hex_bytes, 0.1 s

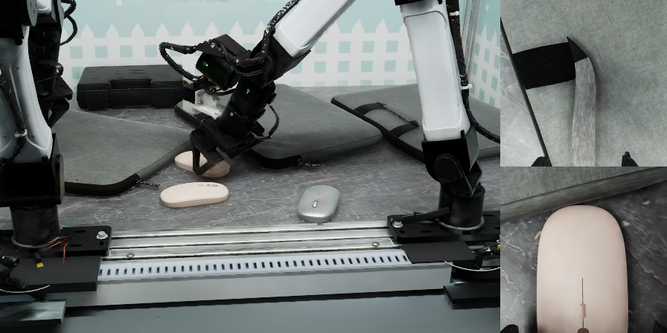R -61 475 1110, -40 85 35, 65 -1 76, 79. L -372 410 1094, -28 91 30, 75 1 67, 45. Camera 502, 0 40 91, 100 0 0

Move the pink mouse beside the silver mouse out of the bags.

7F880284C80080080026F80080080080080080083B
